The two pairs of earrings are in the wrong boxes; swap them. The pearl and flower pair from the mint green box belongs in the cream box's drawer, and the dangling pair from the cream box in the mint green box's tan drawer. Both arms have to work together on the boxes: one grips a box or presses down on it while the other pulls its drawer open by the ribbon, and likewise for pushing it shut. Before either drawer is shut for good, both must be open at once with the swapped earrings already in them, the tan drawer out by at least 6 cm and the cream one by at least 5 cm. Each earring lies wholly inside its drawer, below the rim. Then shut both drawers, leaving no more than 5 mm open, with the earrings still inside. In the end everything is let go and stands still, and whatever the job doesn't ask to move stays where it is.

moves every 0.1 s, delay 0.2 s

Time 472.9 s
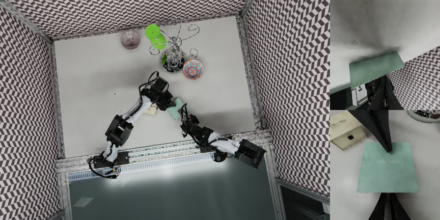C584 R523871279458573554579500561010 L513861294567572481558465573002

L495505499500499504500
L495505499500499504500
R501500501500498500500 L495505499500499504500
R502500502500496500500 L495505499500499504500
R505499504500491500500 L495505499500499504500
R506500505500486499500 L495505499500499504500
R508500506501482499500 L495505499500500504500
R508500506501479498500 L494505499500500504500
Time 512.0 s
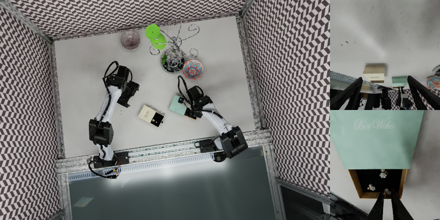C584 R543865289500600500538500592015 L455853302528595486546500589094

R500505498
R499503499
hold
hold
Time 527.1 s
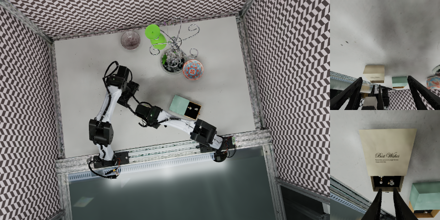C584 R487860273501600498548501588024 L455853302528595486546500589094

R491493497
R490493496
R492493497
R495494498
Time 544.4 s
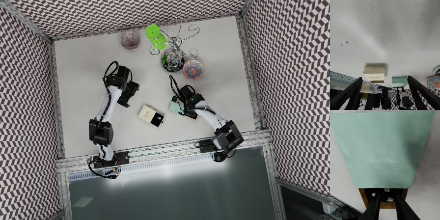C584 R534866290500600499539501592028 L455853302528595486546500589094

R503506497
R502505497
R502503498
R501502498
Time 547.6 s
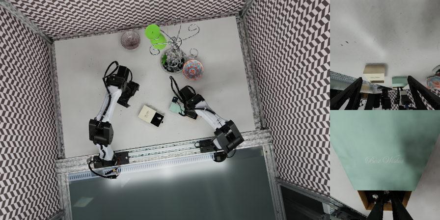C584 R535868289500600498539502592014 L455853302528595486546500589094

R500501502501500500506
hold
hold
R500498502
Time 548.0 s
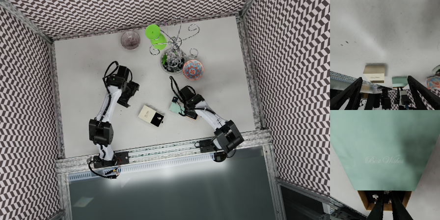C584 R535868289500600498539502592014 L455853302528595486546500589094

R500497502
R500490503
R500483503
R500474504
R499467505
R495465508503500502500
R492465510505500503500
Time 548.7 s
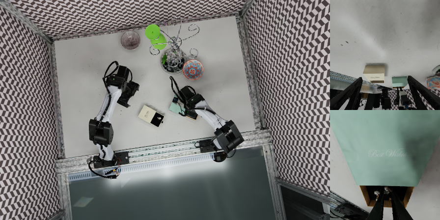C584 R536867288502600495539503592014 L455853302528595486546500589094

R482468505506500504500
R472470501506501504500
R460473497506502504500
R453475495506504504500
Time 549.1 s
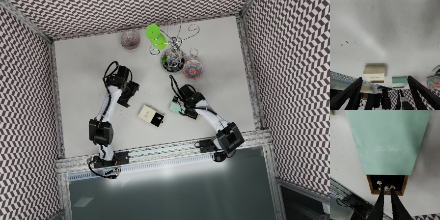C584 R535860287504600493539505592014 L455853302528595486546500589094

R451479494505506504500
R451485493504507503500
R451488493504508503500
R449489493504508504500
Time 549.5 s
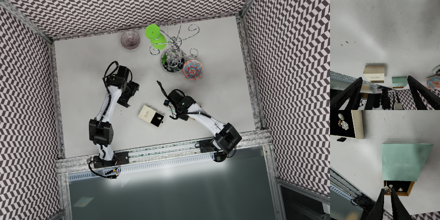C584 R523855282504600495538503593014 L455853302528595486546500589094

R461489498504507504500
R461490497505507505500
R458492496504507505500
R449494492504506505500
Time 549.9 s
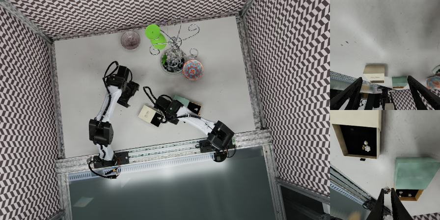C584 R511855278505600495541502591014 L455853302528595486546500589094

R457493496504505505500
R461494497504505505500
R465494499504505506500
R463494499504505506500
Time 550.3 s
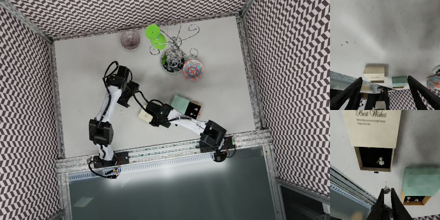C584 R502857274506600495543502590014 L455853302528595486546500589094

R465495498504504506500
R468494500504504506500
R472492502504503506500
R474492503504503506500
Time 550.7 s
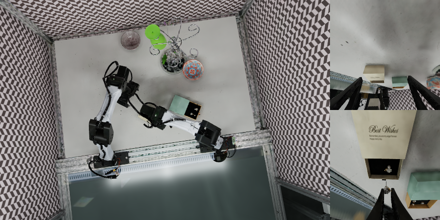C584 R496858271506600495545501589014 L455853302528595486546500589094

R476492503504502506500
R476492502504502506500
R476493502504501506500
R476493502504501506500
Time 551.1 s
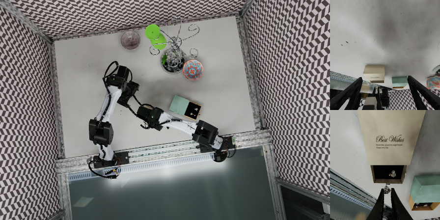C584 R491859270506600496547501588014 L455853302528595486546500589094

R478492503503501506500
R480491504503501506500
R482490505504501506500
R484490505504501506500
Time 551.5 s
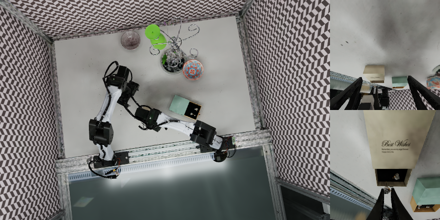C584 R489860269506600496547501588014 L455853302528595486546500589094

R484490505503501506500
R484490505503501506500
R486492504503501505500
R491496503502500504500
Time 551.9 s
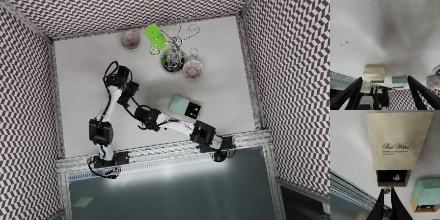C584 R488859269505600496548501588014 L455853302528595486546500589094

R495499502
R497499502
R499499502
hold
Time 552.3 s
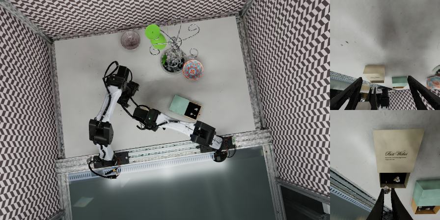C584 R485858270501600498548501588014 L455853302528595486546500589094

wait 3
R501502500
R502505500
R503510500
R505515499
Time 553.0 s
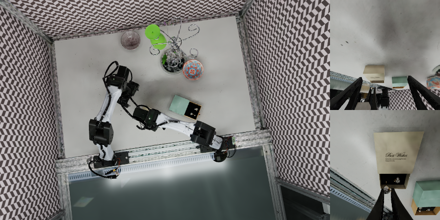C584 R485858270500600498548502588014 L455853302528595486546500589094

R505517499
R504516499
R502512500
R502512500
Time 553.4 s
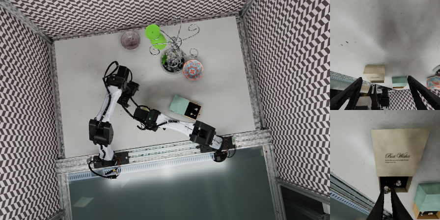C584 R485861270500600498548502588014 L455853302528595486546500589094

R502512500
R504512500
R505514499
R505515499499500497500
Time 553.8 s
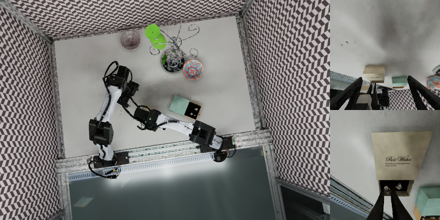C584 R484862270498600499548502588014 L455853302528595486546500589094

R505515499499500497500
R505514499499500497500
R505511499499500497500
R505509499
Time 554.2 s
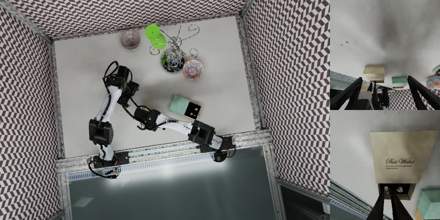C584 R484864270498600499548502588014 L455853302528595486546500589094

R506508499499500497514
R506508498499500497507
R505508498
R505507498
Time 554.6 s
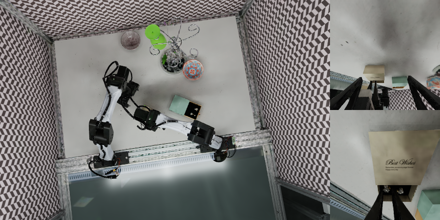C584 R484865270499600499548502588021 L455853302528595486546500589094

R504505499
R503502500
hold
hold
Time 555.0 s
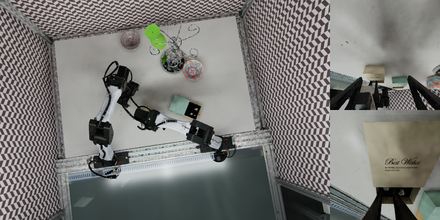C584 R485867270501600498548501588022 L455853302528595486546500589094

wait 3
R499498500
R498496500
R497491501
R496486502
R494481502
R494479502
R496479501502500502507
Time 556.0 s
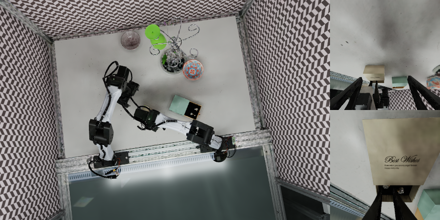C584 R485866269502600498548501588022 L455853302528595486546500589094

R498478501502500503507
R498474502506499508505 L504500495
R496467502509499514500 L507500490
R496465502512498520500 L515502478
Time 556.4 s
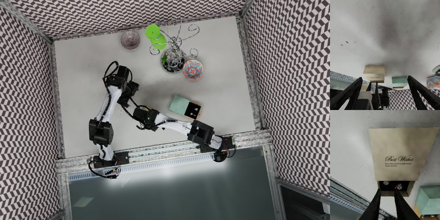C584 R485863270502600498548501588028 L455853302528595486546500589094

R494466501513498523500 L523501470
R491474502511498519500 L522497476504500499500
R489479504512498520500 L523498479505499499500
R489482504513499522500 L524503479505498498500
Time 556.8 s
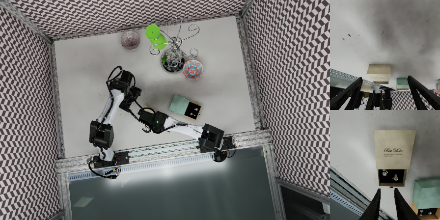C584 R488856269489599506547500588028 L458856294526595481547504588094

R492484502511499519500 L520505481503497499500
R491480503512499523500 L518503486503498498500
R489480504514499526500 L515502493504497498500
R496486502515499528500 L510500497504497498500
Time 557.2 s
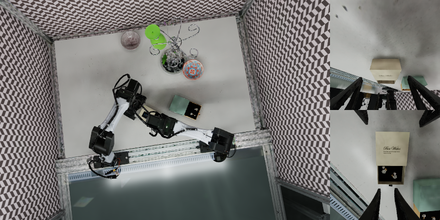C584 R490855268476596514546499589028 L464858285525595482548504588094

R496486502515499530500 L508498498503498498500
R495488503516500532500 L506495502503499498500
R494489504515501532500 L505495502503499498500
R488485505513500527500 L504495501502499498500
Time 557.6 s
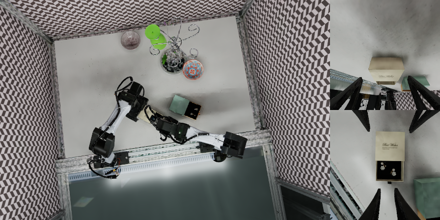C584 R495858267459588523546498589028 L466859284526595483547503588094

R485482506511501525500 L504495501
R483480506510501524500 L503496500
R488483504509500521500 L503498499
R490483504508500519500 L502500499
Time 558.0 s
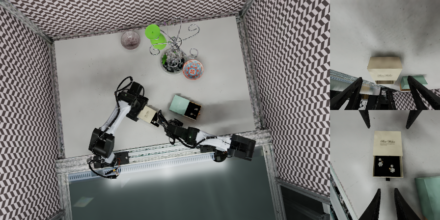C584 R499862266445578530547498588028 L466858285527595485546501589094

R489481504507500518500
R487479504506500516500
R488480503506500515500
R489482503506500514500
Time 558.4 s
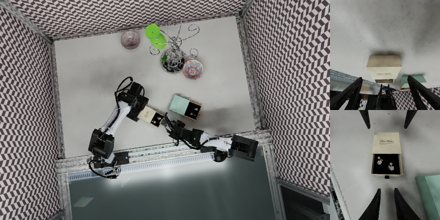C584 R500864266439572533547499588028 L467858284527595486546500589094

R492485502506500514500
R492484502505500512500
R489481503505500512500
R487478503504500511500
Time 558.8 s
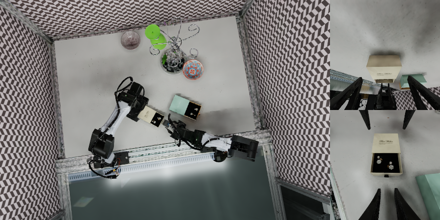C584 R501866266435567535547500588028 L467858284528595486546500589094

R488479503504500510500
R490481502504500508500
R490482502503500508500
R492485502503500507500
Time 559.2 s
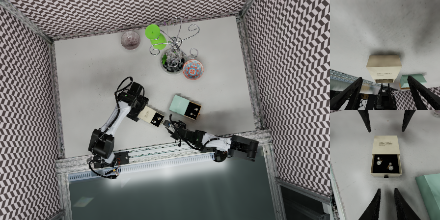C584 R501865266433565536547500588028 L467858284528595486546500589094

R494490502502500504500
R497495501
R499498500
hold
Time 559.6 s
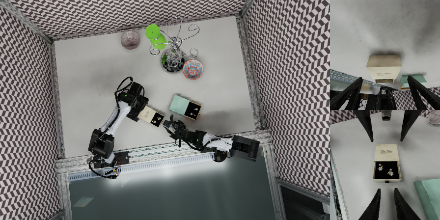C584 R499861267429559538547501588028 L467858284528595486546500589094

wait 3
L500504499
L501507498
L502514498500501500500
L503518499
L503519500
L503518501
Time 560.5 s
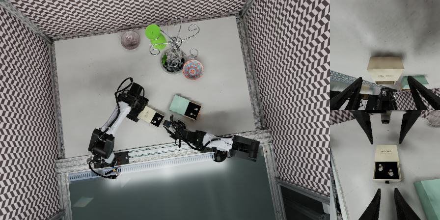C584 R499861267429559538547500588028 L467860283528595485546500589094

L502515502
L502511502
L502508502
L502506501
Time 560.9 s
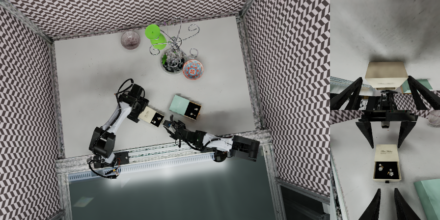C584 R499861267429559538547500588028 L467864283528595486546500589094

L501506500
L501505500
R499504500 L501505499499501501495
R498508501 L501504499499501501495
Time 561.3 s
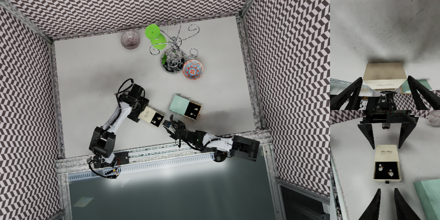C584 R499861267429559538547500588028 L467865284528595487546499589094

R495515502 L501502499500501501490
R493521503500501501500 L500500500500500500490
R491519505 L499500501501500500490
R490513506 L499500501500500500490
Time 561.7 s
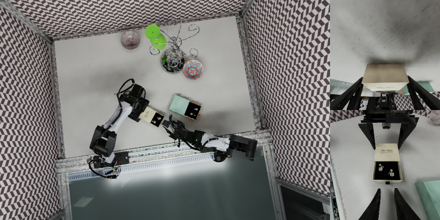C584 R498863267430560538547500588028 L468866283527595485547500588084

R488505508500501504500 L499500500500500500490
R484500510500501503500 L499500500500500500495
R478498513500500503500 L499500500500500501495
R475497514500500503500 L499500500500500500495
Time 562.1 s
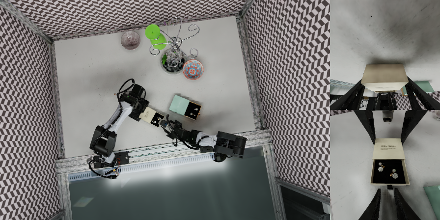C584 R495868268430561538547499588028 L468866284528595485547500588078

R482499510 L499500500500500500505
R485500508
R487501507
R487502508
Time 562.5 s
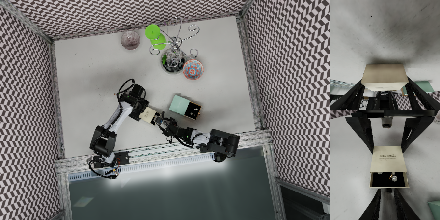C584 R488868272430560539548500588028 L468866284528595485547500588078

R489502506
R491502506
R492502505
R492503506
